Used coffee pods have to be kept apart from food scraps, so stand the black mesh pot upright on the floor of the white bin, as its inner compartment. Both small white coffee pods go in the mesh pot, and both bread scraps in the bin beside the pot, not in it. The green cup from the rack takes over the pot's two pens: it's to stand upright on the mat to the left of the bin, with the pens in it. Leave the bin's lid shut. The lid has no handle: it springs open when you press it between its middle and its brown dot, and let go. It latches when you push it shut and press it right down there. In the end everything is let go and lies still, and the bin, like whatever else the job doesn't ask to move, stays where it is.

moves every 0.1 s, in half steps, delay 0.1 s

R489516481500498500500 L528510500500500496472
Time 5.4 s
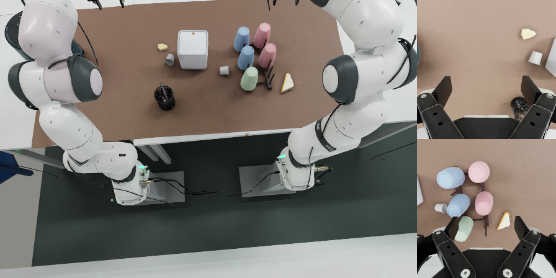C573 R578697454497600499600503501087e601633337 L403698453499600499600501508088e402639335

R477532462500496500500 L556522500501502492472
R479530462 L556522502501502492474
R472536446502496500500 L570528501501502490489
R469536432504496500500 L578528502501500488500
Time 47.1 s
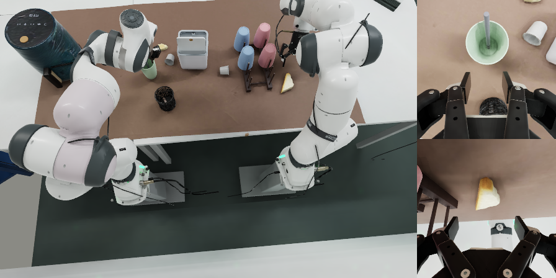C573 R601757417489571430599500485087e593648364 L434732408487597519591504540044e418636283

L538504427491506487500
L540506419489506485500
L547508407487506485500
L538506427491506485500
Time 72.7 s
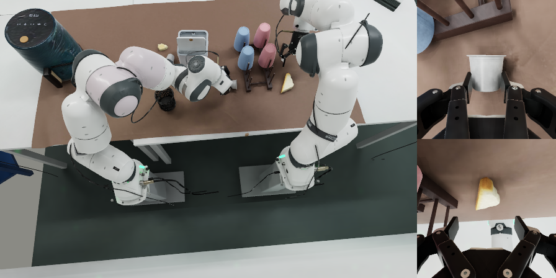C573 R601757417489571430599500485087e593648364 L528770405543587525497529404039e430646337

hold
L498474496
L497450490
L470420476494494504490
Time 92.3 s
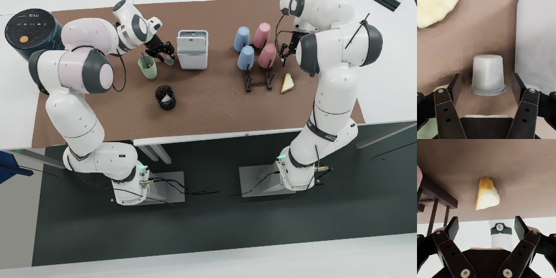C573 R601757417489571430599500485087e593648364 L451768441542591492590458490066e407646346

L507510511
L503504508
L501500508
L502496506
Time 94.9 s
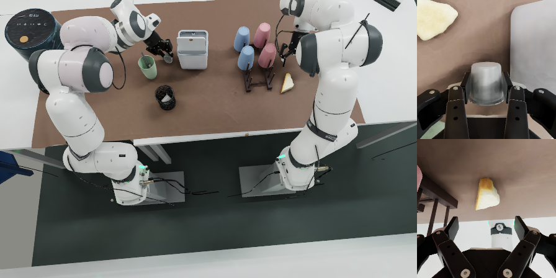C573 R601757417489571430599500485087e593648364 L449761444544590492589456487043e406645344

L477340460518536525490
L486368423522540528490
L494396395522544530490
L497438379520542528490
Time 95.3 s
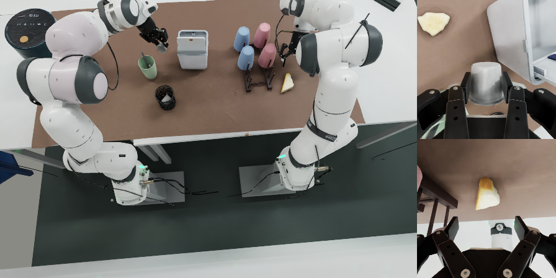C573 R601757417489571430599500485087e593648364 L448739439534594494588466467043e406638332

L494468371516538527490
L489484373514534525490
L485494403510524521490
L485494405510522521490
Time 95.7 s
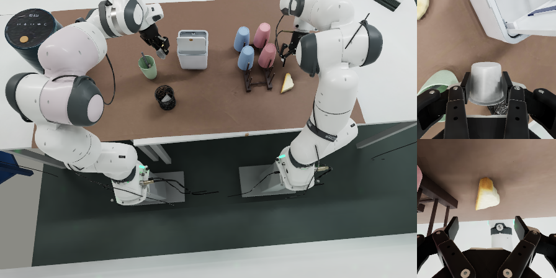C573 R601757417489571430599500485087e593648364 L450734424524597494583476451043e407634317

L485494405512524521490
L486494395512528521490
L487494409513524519490
L485492405512524521490
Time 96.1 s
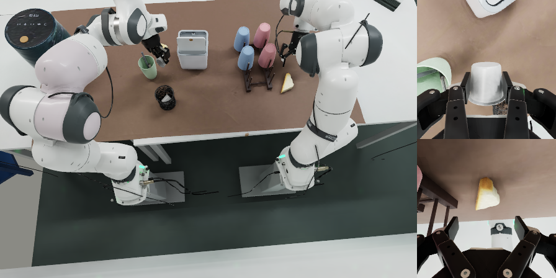C573 R601757417489571430599500485087e593648364 L451733412518598494578482441043e408632306

L483490400512526521490
L484490391512528523490
L483492408511522519490
L481496406512522521490
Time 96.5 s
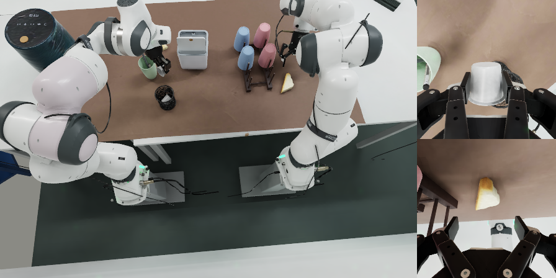C573 R601757417489571430599500485087e593648364 L452732400511599495572489431043e407632294

L479500404510524521490
L481504408510524521490
L479526426511520517490
L478550446511514515490
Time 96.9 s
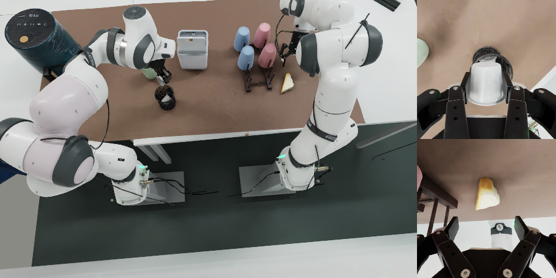C573 R601757417489571430599500485087e593648364 L453732388505600496564494424043e406634285

L474562466509510513490
L475568482509506511490
L479562492509506509490
L482558497510504507490
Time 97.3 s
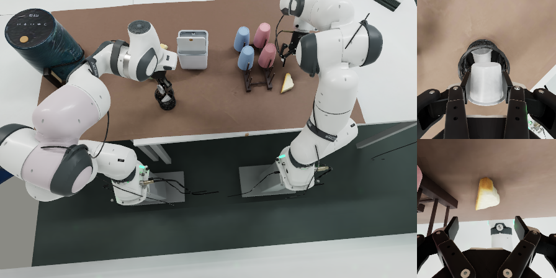C573 R601757417489571430599500485087e593648364 L451740384502600496563496422043e406634282

L486558499508504507490
L490554499508504507490
L492550499506504506490
L494536500506504506490
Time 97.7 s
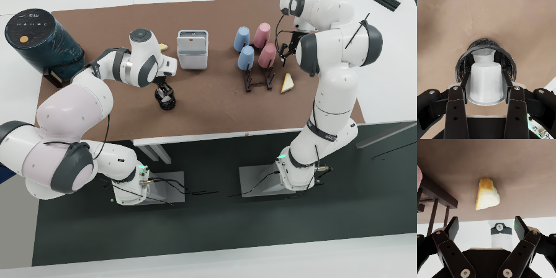C573 R601757417489571430599500485087e593648364 L450747384502600497563496422043e406634284

L494530500506504506490
L492526499508504507490
L492528499508504505490
L490530499508504507490
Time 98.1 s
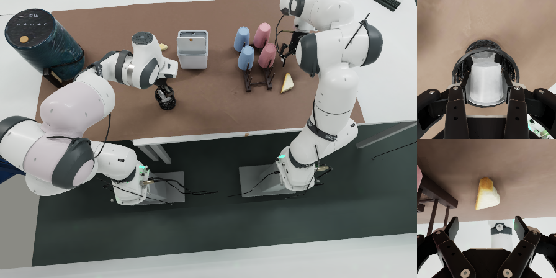C573 R601757417489571430599500485087e593648364 L450750384502600497563496422043e407633286

L490530497508504507490
L492528497508504507490
L492520499508504505490
L492514499506504504490
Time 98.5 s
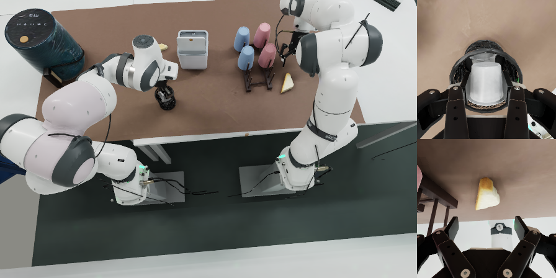C573 R601757417489571430599500485087e593648364 L450753383502600497563497422043e407633287

L492510499506504504490
L492510499506504504490
L492508499506504504490
L494508500506504504490
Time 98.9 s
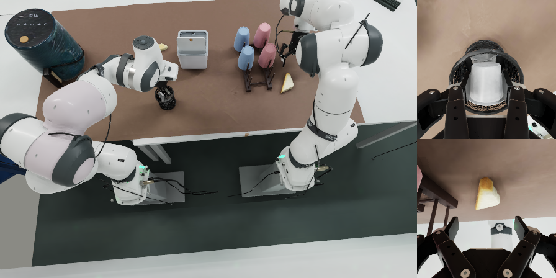C573 R601757417489571430599500485087e593648364 L450754383501600498562497422043e407633288

L494504500504502504490
L496502500
hold
hold
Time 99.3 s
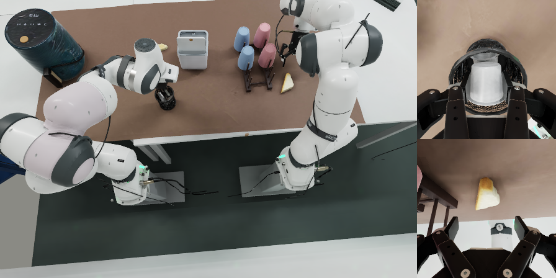C573 R601757417489571430599500485087e593648364 L449755383500600499560499420043e407633288

hold
L500498498502496500514
L500498498502496500507
L500498498500498500507
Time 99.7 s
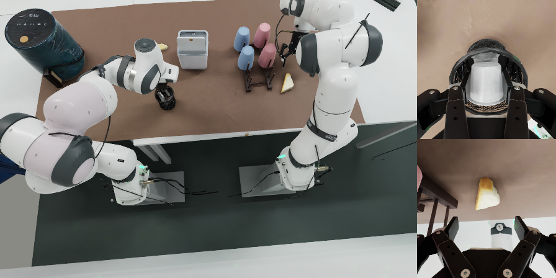C573 R601757417489571430599500485087e593648364 L449755384500600499561500421047e407633288

hold
hold
hold
hold
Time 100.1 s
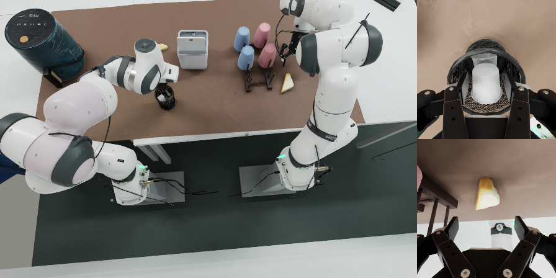C573 R601757417489571430599500485087e593648364 L449755384500600499561500421050e407633287

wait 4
L498476498
L498454498
L496424506500504500500
L493398516500506500500
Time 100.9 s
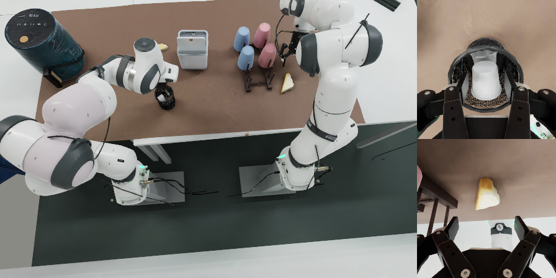C573 R601757417489571430599500485087e593648364 L449751383499600500561500421050e406634285

L486418527500512500500
L482448533500518498500
L482480533498520498500
L482498529494520498500
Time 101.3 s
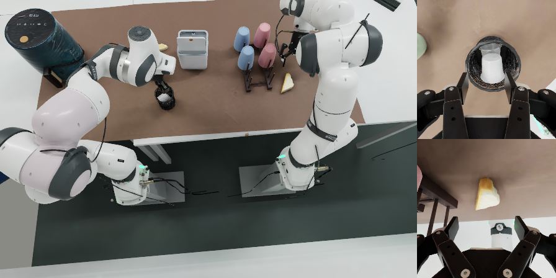C573 R601757417489571430599500485087e593648364 L447740386499600502558503419050e405635280

L488504523494516500500
L492506525494514500500
L494508528494514500500
L494508532494516498500
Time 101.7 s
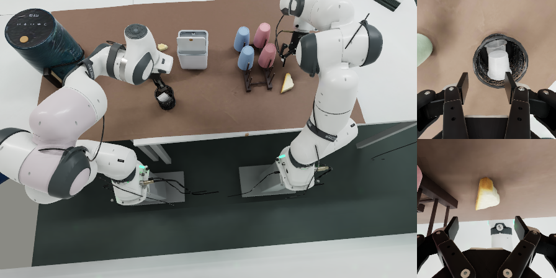C573 R601757417489571430599500485087e593648364 L445740387498600503554503416050e404634281

L491510533494516498500
L494510532494514498500
L496510530494510498500
L498510526494508498500
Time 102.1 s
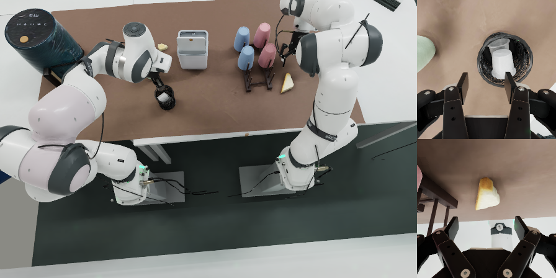C573 R601757417489571430599500485087e593648364 L444740389499600502551502414050e404634282

L500508524496508498500
L500508522496508500500
L500508522496508500500
L501508520496506498500
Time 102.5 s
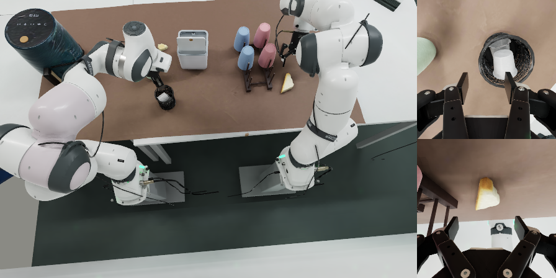C573 R601757417489571430599500485087e593648364 L444740390499600501549502413050e404634284

L499508516
L499504510
hold
L502498498
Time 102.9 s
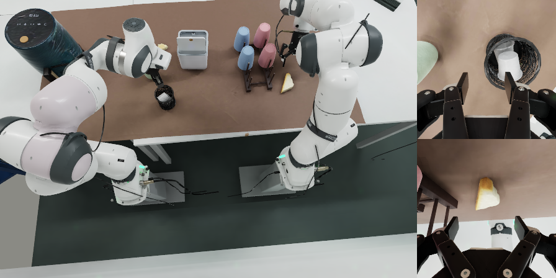C573 R601757417489571430599500485087e593648364 L443742392500600499548499412050e405633287

L502496496
L502496494
L500496494
L500496494
L500496494
L500496494
L500498494
L501500492
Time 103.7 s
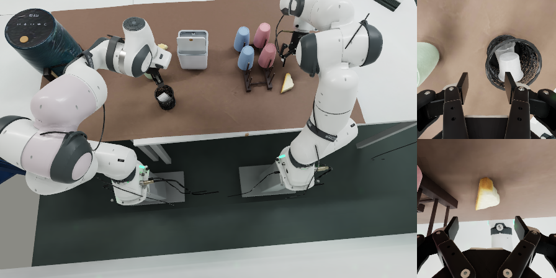C573 R601757417489571430599500485087e593648364 L443741393500600500548500412050e405633287

L501502492
L501504492
L502502494
L502502496
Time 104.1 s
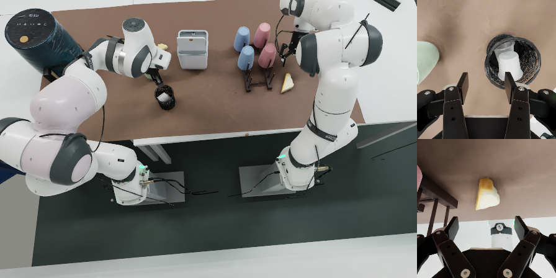C573 R601757417489571430599500485087e593648364 L443741392499600500547500412050e405633287

hold
hold
hold
hold
L504516502500498500482
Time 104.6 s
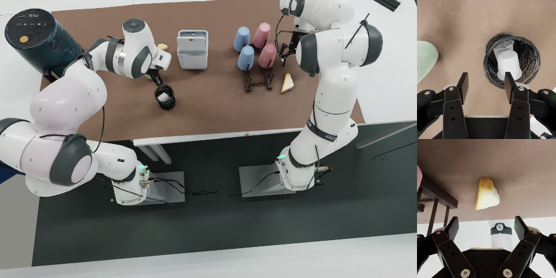C573 R601757417489571430599500485087e593648364 L443741392499600500547500412050e405633286

L504530502500498500482
L504542500500498500483
L504544500
L504542502
